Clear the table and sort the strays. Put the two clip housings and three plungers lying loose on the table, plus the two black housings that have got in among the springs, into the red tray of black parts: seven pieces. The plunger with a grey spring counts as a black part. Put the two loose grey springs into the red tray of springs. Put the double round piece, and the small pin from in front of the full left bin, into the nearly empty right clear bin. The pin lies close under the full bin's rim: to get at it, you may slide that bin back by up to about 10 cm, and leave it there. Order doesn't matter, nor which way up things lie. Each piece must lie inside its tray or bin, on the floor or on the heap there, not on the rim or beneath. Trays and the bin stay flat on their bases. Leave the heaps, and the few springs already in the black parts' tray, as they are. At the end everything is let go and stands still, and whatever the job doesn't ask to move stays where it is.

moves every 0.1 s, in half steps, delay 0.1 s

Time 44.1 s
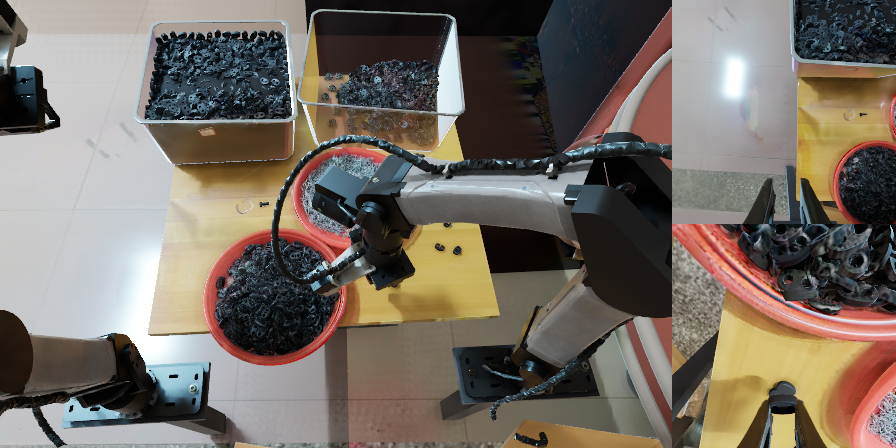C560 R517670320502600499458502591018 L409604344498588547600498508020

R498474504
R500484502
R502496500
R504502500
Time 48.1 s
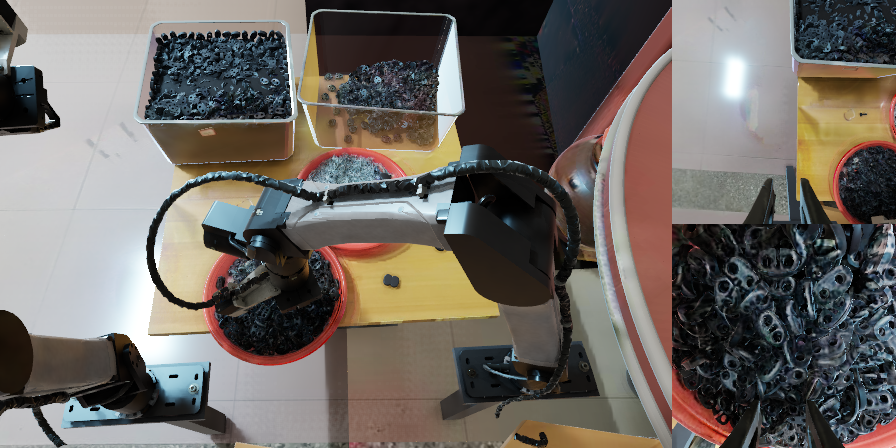C560 R484671311500600500459500591032 L409604344498588547600498508020

R611408554505546514500
R644432571505550510500
R654462574502548504500
R656498570500542498500
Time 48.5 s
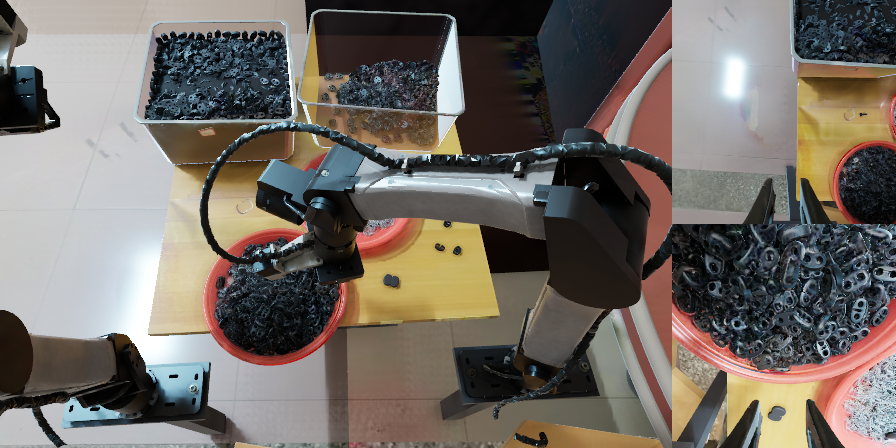C560 R502661320496600502480497598032 L409604344498588547600498508020

R656514568498540496500
R652522566498540498500
R646526569500540500500
R621532562504536504500
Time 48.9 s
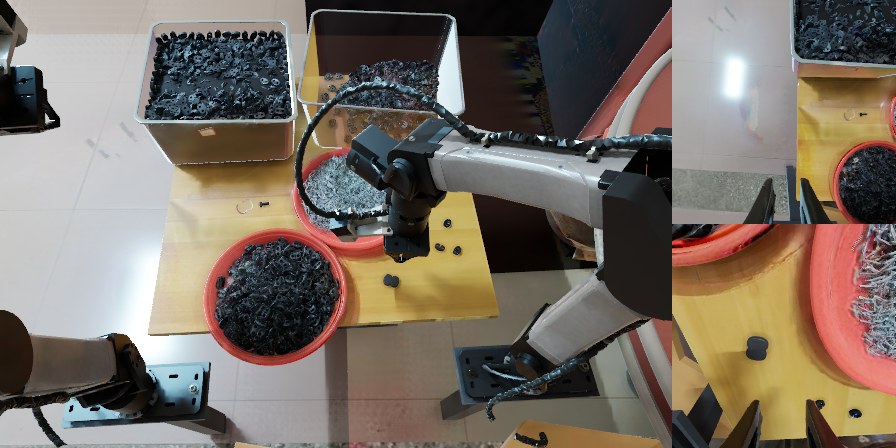C560 R530665330502600498509501600032 L409604344498588547600498508020

R603534555506530504500
R564526543508520506500
R538518536510512505500
R513508527510502505500
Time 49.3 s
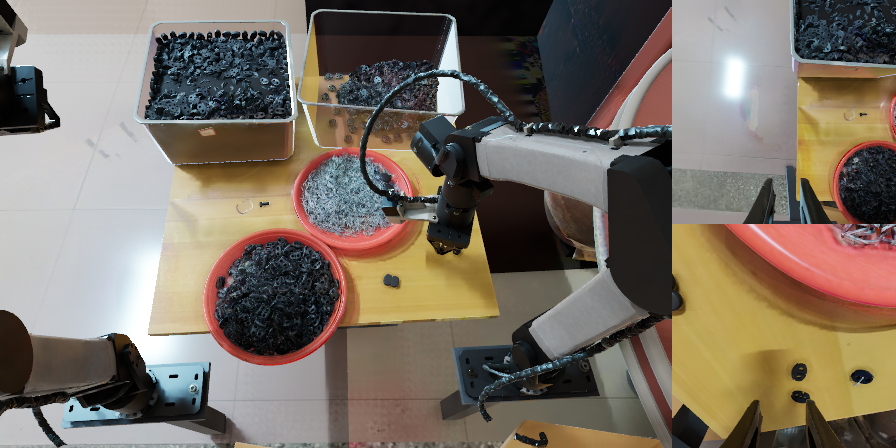C560 R547672337503600496530503595032 L409604344498588547600498508020

R503502518508498504500
R501498512506496504500
R502498508
R502496506
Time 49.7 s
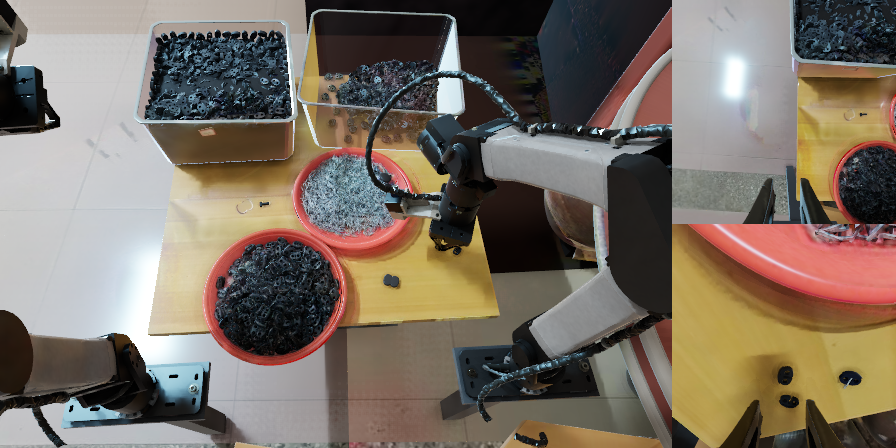C560 R548673339501600499531501595032 L409604344498588547600498508020

R504496506
R502496504
R500496504
R500496502
